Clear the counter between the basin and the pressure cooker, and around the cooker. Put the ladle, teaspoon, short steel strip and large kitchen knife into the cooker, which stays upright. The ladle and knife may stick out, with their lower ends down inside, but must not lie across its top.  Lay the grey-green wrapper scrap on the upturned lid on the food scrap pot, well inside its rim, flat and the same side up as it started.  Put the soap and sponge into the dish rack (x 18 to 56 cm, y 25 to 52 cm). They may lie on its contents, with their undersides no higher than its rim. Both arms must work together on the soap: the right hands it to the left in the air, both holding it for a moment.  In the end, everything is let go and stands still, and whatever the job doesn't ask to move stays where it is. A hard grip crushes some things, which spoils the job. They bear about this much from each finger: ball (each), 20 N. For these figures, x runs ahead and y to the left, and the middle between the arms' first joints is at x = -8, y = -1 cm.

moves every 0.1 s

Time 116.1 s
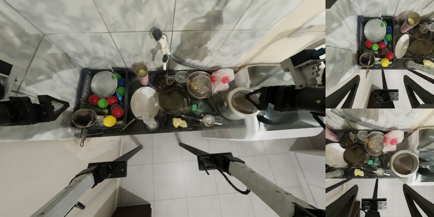C574 R592568283497588548600499508094 L415569272498589546600499506094

R495512500499495498500
R491524500497490497500
R482545499496481493488
R474555499497473491488
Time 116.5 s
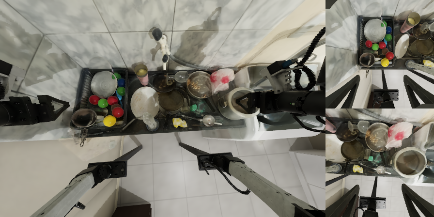C574 R588581282494592539598498519086 L415569272498589546600499506094

R470562500499468489477
R471563504501466488483
R472564507502464487476
R472565509503463487484
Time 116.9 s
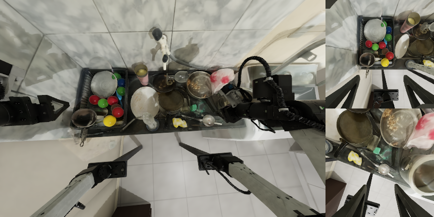C574 R578606278491596527585493552055 L415569272498589546600499506094

R471566510503463488475
R471570511502463488483
R471573510501464488490
R471573510502464488500
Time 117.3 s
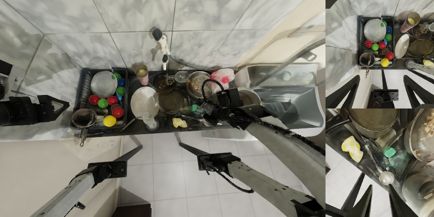C574 R569630277492598518559489580033 L415569272498589546600499506094

R473565510503467490500
R476558511503469492500
R481543511504476494500
R485533510504480495500
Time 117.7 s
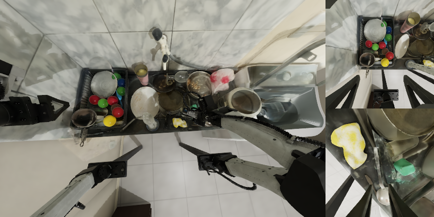C574 R561649277495599515533488594033 L415569272498589546600499506094

R491518507504487497500
R495509504503492498500
R499504501501496498500
R500504498500497498500
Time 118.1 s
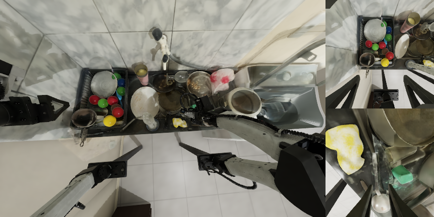C574 R560652280495598519526483595033 L415569272498589546600499506094

R500504495499497498500
R500504495498498498500
R501504494498498498500
R502504495
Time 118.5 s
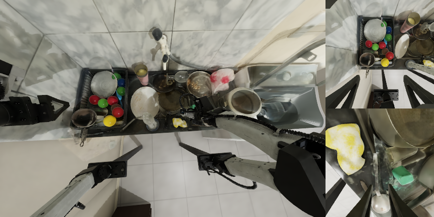C574 R559652280495598518524483596033 L415569272498589546600499506094

R502502496
R501501498
hold
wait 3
R498507500497500498500
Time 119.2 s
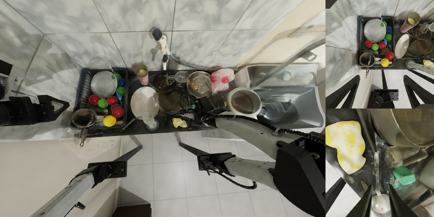C574 R560653279496598518524484596033 L415569272498589546600499506094

R496515501494500496500
R495521502492501494500
R493520507492501494500
R494516507493502494500
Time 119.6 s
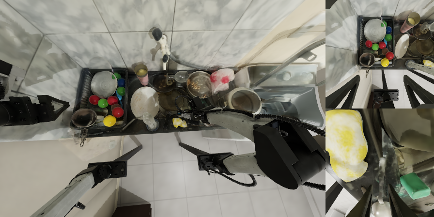C574 R558661279502600509520491598033 L415569272498589546600499506094

R496515505493503495500
R499508501495504496500
R500502500497504497500
R501497499498504498500
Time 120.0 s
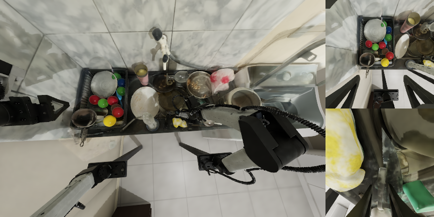C574 R557665279505600505520494598033 L415569272498589546600499506094

R500497501499503499500
R501497501499503499489
R501497501499503499489
R501498501499503500494
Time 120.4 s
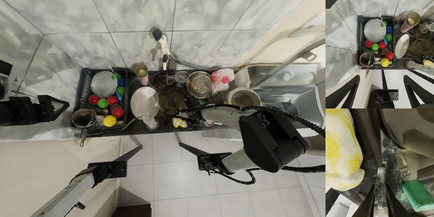C574 R557664280506600504521494598022 L415569272498589546600499506094

hold
hold
hold
R500500500500500500491
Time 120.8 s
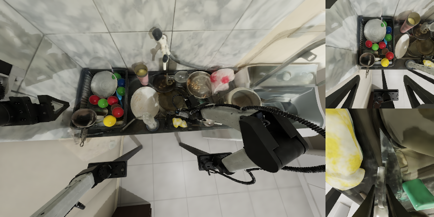C574 R557664279506600503523495597020 L415569272498589546600499506094

R500500501500500500491
hold
hold
hold
hold
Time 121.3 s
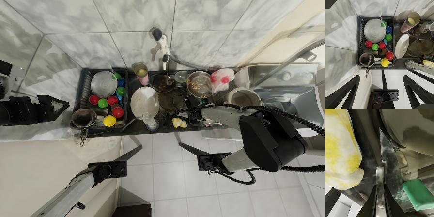C574 R557664279507600503523495597015 L415569272498589546600499506094

R500500500500500500486
R500500500500500500486
R500500500500500500487
R500500500500500500487
R500500500500500500487
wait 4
R500487500
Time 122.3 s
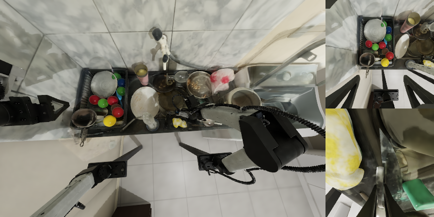C574 R557664279507600503523495597014 L415569272498589546600499506094

R500474500
R500456499501502501490
R499440499502505502490
R508425503506513503490
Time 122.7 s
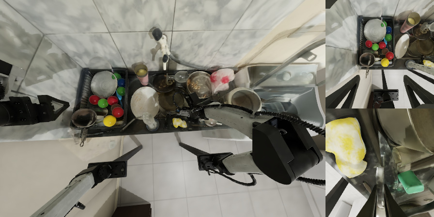C574 R557654280506600504525495597014 L415569272498589546600499506094

R517420505507521503490
R535422508508530504490
R548426512509535505490
R558432516511538506490
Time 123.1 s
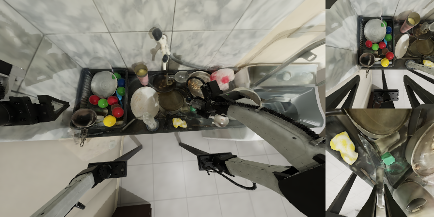C574 R567631286504599513552487584014 L415569272498589546600499506094

R560436520513538506490
R560439523515538507490
R560441527517538508490
R561442529519538508490
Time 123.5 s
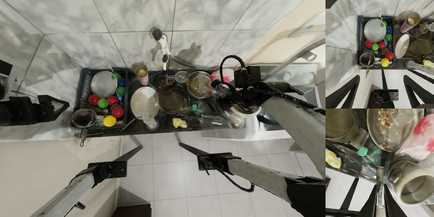C574 R589615295507597524583481553014 L415569272498589546600499506094

R561441531520537508490
R560442534522537509490
R560446536523536509490
R561455537522537510490
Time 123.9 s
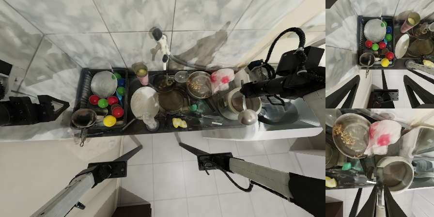C574 R611598305515591538597479511014 L415569272498589546600499506094

R562460539523537510490
R563462541526537510490
R565461544530537508490
R561464544532534506490
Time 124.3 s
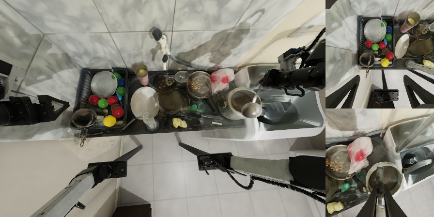C574 R632591313525586545595489469014 L415569272498589546600499506094

R557467545533532504490
R545470539530525502490
R538471535527520500490
R527470527522513498490
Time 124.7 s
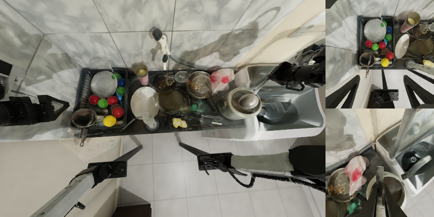C574 R642591321531580552584502446014 L415569272498589546600499506094

R520470522518508496490
R515471517515505495490
R513472515513503494490
R512473514512503494490
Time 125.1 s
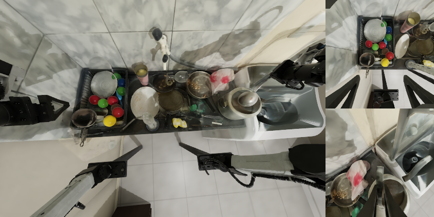C574 R644590322533578554582505443014 L415569272498589546600499506094

R512474514512502494490
R511475513511502494490
R509480510509501495490
R507484507507501496490
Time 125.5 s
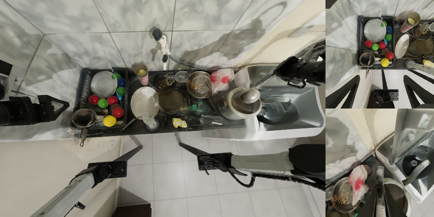C574 R646586325536573558581506442014 L415569272498589546600499506094

R504488504505501497490
R501491502503500498490
R500494500
R498496499
